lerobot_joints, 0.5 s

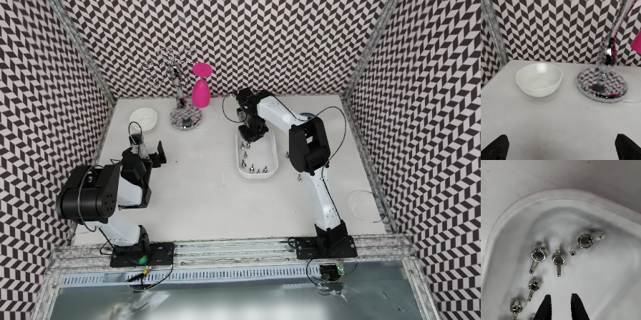R joints 28 133 116 -66 0 3, 424 -79 65, 9 6 -99, 43 -90 -1, 19. L joints 0 91 13 68 -3 -2, 372 317 122, 98 6 -19, 7 -100 3, 91. Camera -184 -2 891, 53 -3 -85, -4 -100 1
{"right_j1.pos": 27.9, "right_j2.pos": 133.5, "right_j3.pos": 116.2, "right_j4.pos": -65.7, "right_j5.pos": 0.1, "right_j6.pos": 2.8, "right_grip.pos": 21, "left_j1.pos": 0.0, "left_j2.pos": 90.9, "left_j3.pos": 13.2, "left_j4.pos": 67.8, "left_j5.pos": -3.4, "left_j6.pos": -1.9, "left_grip.pos": 100}

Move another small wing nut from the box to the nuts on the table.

{"right_j1.pos": 28.2, "right_j2.pos": 134.7, "right_j3.pos": 114.6, "right_j4.pos": -64.4, "right_j5.pos": 0.2, "right_j6.pos": 2.3, "right_grip.pos": 21, "left_j1.pos": 0.0, "left_j2.pos": 90.9, "left_j3.pos": 13.2, "left_j4.pos": 67.8, "left_j5.pos": -3.4, "left_j6.pos": -1.9, "left_grip.pos": 100}
